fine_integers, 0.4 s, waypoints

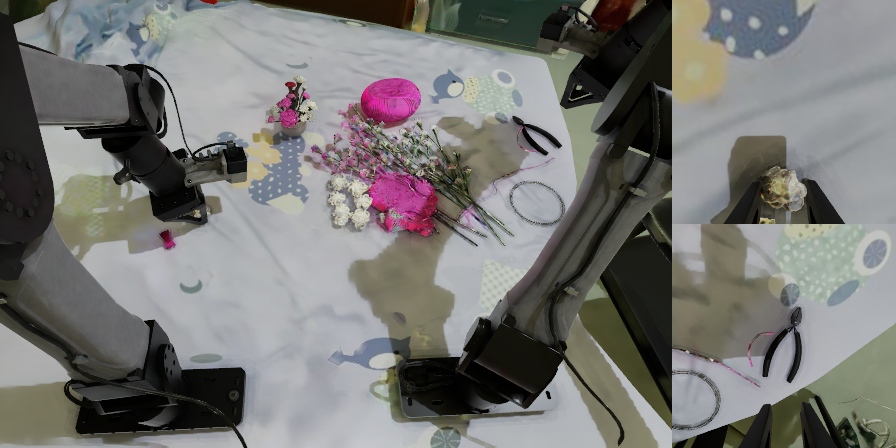R 427 -431 119, 26 10 -96, 73 -68 12, 23. L 285 195 19, 7 -19 -98, -95 -32 0, 33. Camera -80 -2 562, 52 -4 -85, -5 -100 2
42672,-43128,11942,28352,12591,4382,2256,28544,19472,1945,24427,-17634,2549,3273

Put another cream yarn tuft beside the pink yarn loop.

42670,-43124,11967,28355,12598,4371,2228,28253,18185,6522,25825,-15515,2054,3418
